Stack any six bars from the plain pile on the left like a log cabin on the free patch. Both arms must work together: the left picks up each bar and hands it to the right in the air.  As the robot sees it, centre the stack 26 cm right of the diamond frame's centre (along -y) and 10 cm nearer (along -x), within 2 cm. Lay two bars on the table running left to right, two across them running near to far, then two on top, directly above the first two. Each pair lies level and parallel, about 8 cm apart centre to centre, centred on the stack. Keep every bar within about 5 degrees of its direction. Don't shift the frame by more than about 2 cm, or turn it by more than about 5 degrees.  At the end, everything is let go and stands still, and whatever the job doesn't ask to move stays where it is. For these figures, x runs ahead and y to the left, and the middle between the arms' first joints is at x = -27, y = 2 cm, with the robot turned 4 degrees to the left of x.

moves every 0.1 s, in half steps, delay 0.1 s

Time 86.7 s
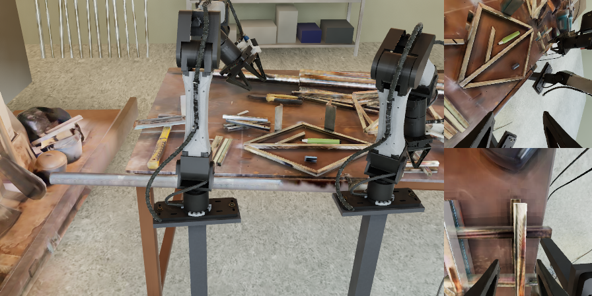C530 R633672530516599498502498400046 L525626558569572488560435453060

R469394499492510505512
R448386507488514504512
R438400522491508503509
R443416525493508503500
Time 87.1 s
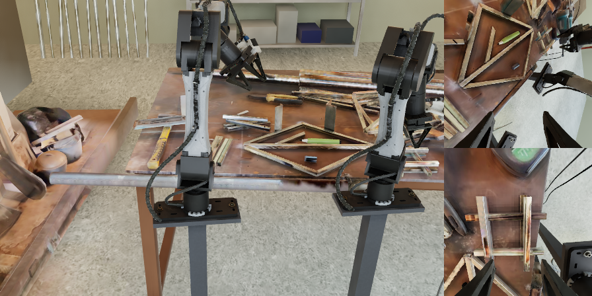C530 R630655534517599499501499400058 L525626558569572488560435453060

R461444520493504503500
R475460520496500502500
R488476507
R494486498
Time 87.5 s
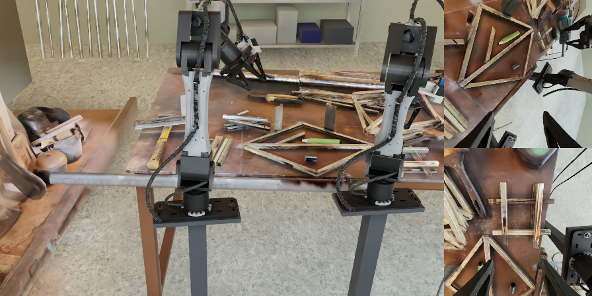C530 R624646540517599500502500400060 L525626558569572488560435453060

R494490494
R496492495
R497492498
R497492498
